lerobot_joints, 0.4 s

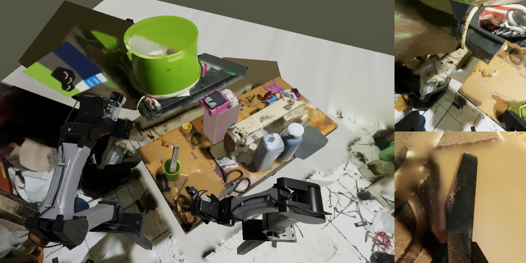R joints 84 83 29 -10 24 25, 89 -37 17, 43 36 -83, 77 -62 13, 24. L joints -4 64 79 -61 6 12, 294 278 309, 68 -14 -72, -28 -96 -8, 92. Camera -190 -31 993, 55 3 -83, 5 -100 0
{"right_j1.pos": 84.3, "right_j2.pos": 83.0, "right_j3.pos": 29.4, "right_j4.pos": -9.9, "right_j5.pos": 24.0, "right_j6.pos": 25.5, "right_grip.pos": 26, "left_j1.pos": -4.0, "left_j2.pos": 63.8, "left_j3.pos": 79.5, "left_j4.pos": -61.3, "left_j5.pos": 5.8, "left_j6.pos": 12.2, "left_grip.pos": 100}

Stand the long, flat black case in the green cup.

{"right_j1.pos": 84.8, "right_j2.pos": 77.0, "right_j3.pos": 40.2, "right_j4.pos": -32.2, "right_j5.pos": 24.5, "right_j6.pos": 19.4, "right_grip.pos": 0, "left_j1.pos": -4.0, "left_j2.pos": 63.8, "left_j3.pos": 79.5, "left_j4.pos": -61.3, "left_j5.pos": 5.8, "left_j6.pos": 12.2, "left_grip.pos": 100}
